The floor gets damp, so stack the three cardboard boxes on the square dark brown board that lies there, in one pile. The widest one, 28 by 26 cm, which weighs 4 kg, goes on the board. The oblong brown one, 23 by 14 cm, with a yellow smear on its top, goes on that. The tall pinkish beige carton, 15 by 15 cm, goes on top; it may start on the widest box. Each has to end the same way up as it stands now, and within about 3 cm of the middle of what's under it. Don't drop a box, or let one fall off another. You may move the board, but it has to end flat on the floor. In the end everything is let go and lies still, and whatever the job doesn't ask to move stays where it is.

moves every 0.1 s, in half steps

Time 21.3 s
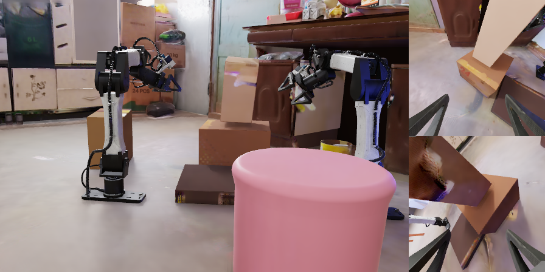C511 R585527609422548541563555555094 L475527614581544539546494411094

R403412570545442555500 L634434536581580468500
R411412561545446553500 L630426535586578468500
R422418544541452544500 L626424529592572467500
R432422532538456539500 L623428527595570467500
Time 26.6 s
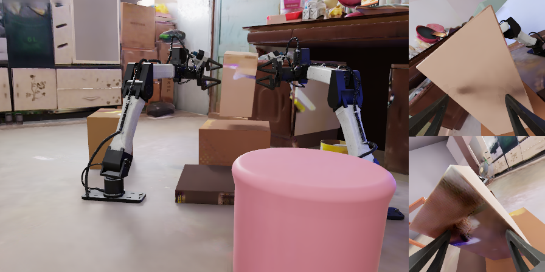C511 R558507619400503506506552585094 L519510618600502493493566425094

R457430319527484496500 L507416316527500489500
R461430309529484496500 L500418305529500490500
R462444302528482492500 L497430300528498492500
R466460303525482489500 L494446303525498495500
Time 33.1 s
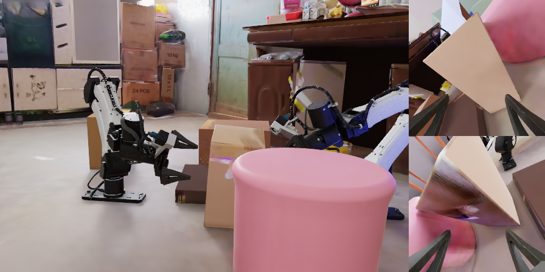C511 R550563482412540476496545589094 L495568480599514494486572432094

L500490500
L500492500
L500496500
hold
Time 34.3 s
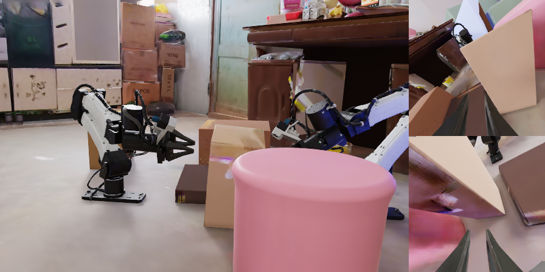C511 R555569489417554488510537592019 L495560495600508500495561421019

R549534603536536444481 L503550591491492526481
R546546626542536434500 L503554578493494528500
R542562644547536425500 L502554569491498526500
R528562648538528433500 L500548560488500524500
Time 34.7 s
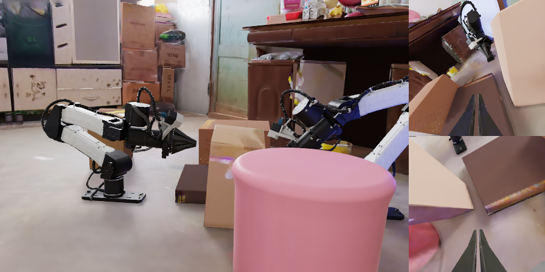C511 R559575508437576515539514591005 L496562512599513510501557418005

R516554641527516445500 L501540555483500520500
R507534630516506469500 L502536551483500517500
R491514617507498488500 L502530548480500515500
R484508604500490503500 L500522550478498511500
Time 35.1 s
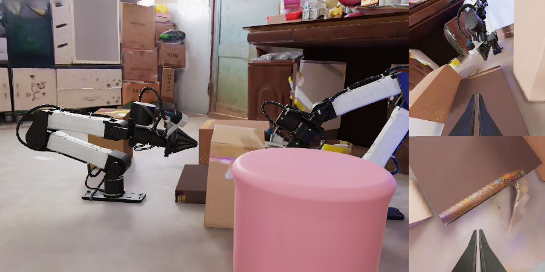C511 R563584531458586529552497585005 L497565524597518517505552415005

R475504599497486516500 L502520551477498509500
R479502594498482527500 L502520554478498508500
R486504589499480533500 L502520557476498506500
R498508581502476538500 L501510561476498501500
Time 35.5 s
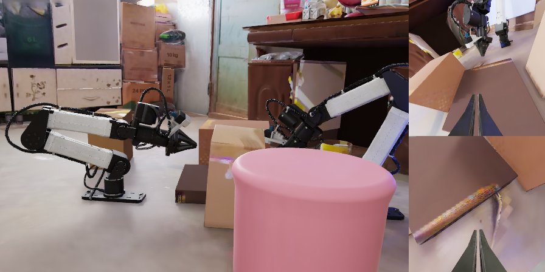C511 R566586549451582530555503583005 L496569537594525524510545411005

R501508577506476544500 L500502565477498494500
R506500575510474550500 L498500571478498489500
R506492575517474555500 L497500576477500486500
R504484576524472559500 L492502585477500484500
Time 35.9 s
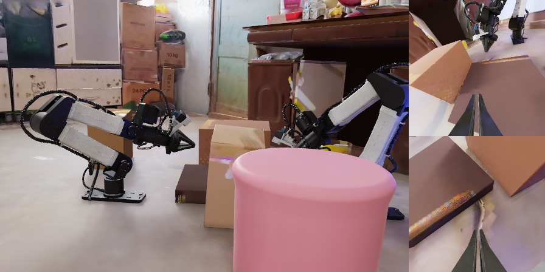C511 R574590563436570531554513583005 L494572552591528530519535408005

R503478578528470560500 L488504589478500482500
R496470574532468558500 L487500591481500479500
R490464572535466558500 L488492589485502477500
R483462564538464552500 L490486590488504477500
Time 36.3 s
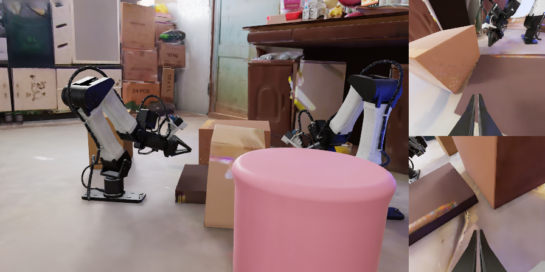C511 R579592576420550533547518586004 L490580568590531531526519405005

R483462561537464549500 L493474596492504475500
R482456563538464545500 L498472602496506473500
R481446570542464543500 L500480604495506475500
R482446566543466539500 L505494603494508476500
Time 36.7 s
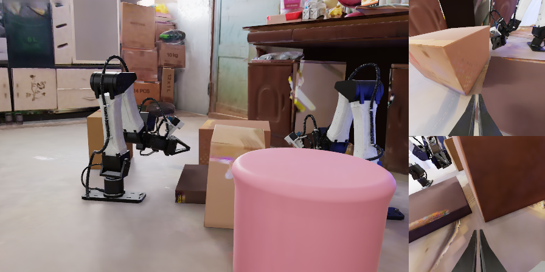C511 R579592586409530529535516592004 L489582584592525530529510405005

R484454557539468535500 L511498603494512476500
R487464547533470530500 L518506598495514478500
R490470541528472526500 L522512593494516479500
R493474536525474523500 L520514573494514482500
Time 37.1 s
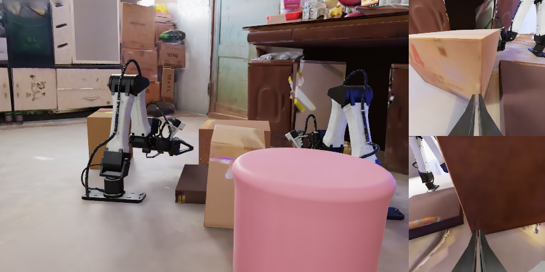C511 R578589594404515524525505597004 L492585600595517525524505403005

R496478533522476521500 L516514560494512485500
R497484532519476518500 L510518550496510486500
R499488530518476515500 L510524550496510489500
R499492517514480511500 L503520537494508492500
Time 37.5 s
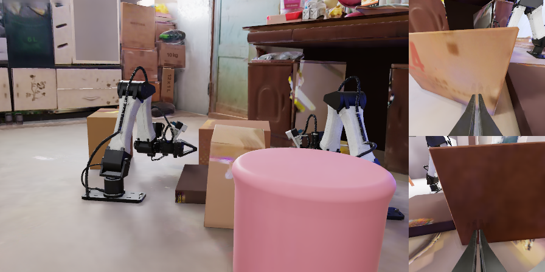C511 R577587600402505518518497598004 L495588607597511520520505402005

R502498504508486506500 L496512523494504495500
R501500496502488504500 L493506512493502496500
R503504497500490503500 L491510511493500499500
R501506498497492503500 L491514511490500500500
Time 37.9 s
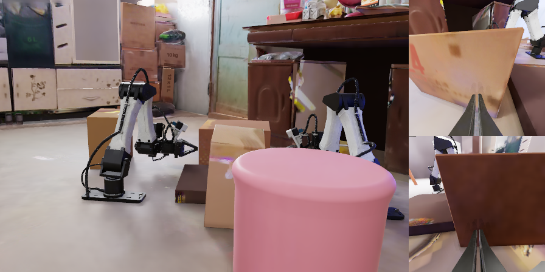C511 R577586600401502515515494599004 L496587608598509519518505402005

R503508500497492503500 L490514512490500500500
R503510500497494500500 L493514512490500500500
R503508500 L495512506492500501500
L500508500
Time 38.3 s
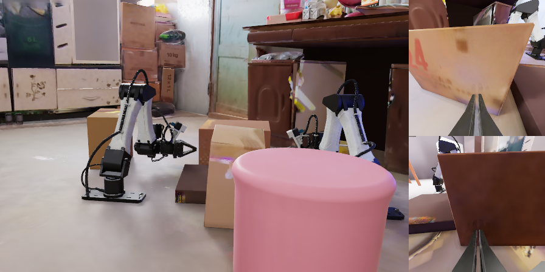C511 R577586600401501512512494599004 L494589609598509519518503402005

R500504500 L501506498
R500506500 L500506500
R499504502 L500504500
hold
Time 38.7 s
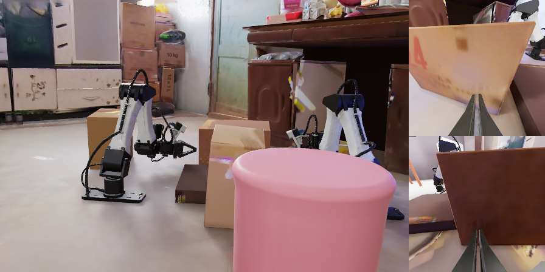C511 R577587600401502512512496599004 L494589609598510518518501402005

hold
hold
hold
hold
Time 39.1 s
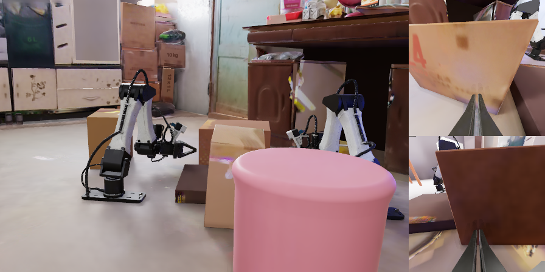C511 R577587600401502512511496599004 L494589609598510518518500402005

R489498501 L510498498
R480498502 L519498495
R475498502 L524498494503502500500
R475498502 L526496493
R474498500502500501500 L527496489503504500500
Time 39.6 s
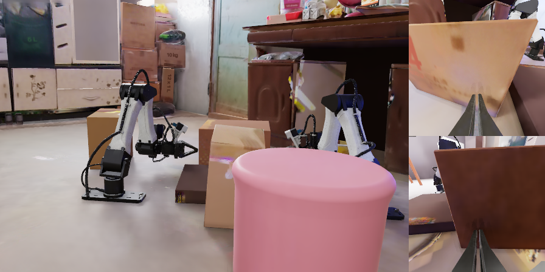C511 R575587600401502511510495599004 L496589608598510516516500401005

R477498496502498501500 L527496486503506500500
R462496487502492501500 L543492460504518498500
R442492476503486503500 L561488436505532497500
R438474475513486503500 L563470430515538492500
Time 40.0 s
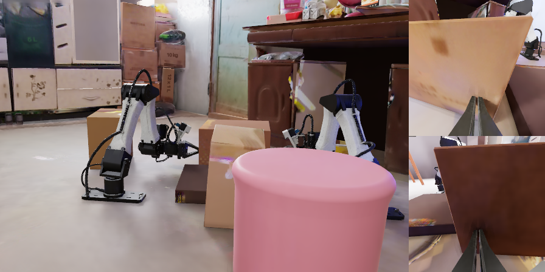C511 R573586599400502509508494599004 L500589606599510512512501401005

R434456474523484506500 L562448429525540489500
R429430473536480509500 L565422424540544483500
R426404470549478512500 L569394420555548478500
R425380474554478513500 L571368421560550474500
R424358476558480517500 L574340421564550473500
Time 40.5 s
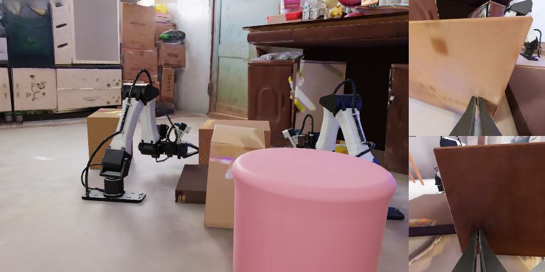C511 R573586599400502509509495600004 L500589606599510512512500401004

R426332486552482519500 L574314429559548473500
R428310493546482520500 L575288438554546472500
R425294490539480519500 L579272436547546474500
R422286487534478518500 L582260433544548475500
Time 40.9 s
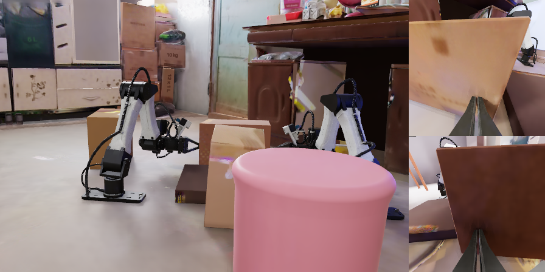C511 R573581602400499507507502600004 L500583608599509510511491401004

R414288460538468516500 L583260406551558472500
R405296429544456513500 L586266374557570472500
R407324412542458512500 L578300349557572475500
R408346398541460510500 L572324328555572478500
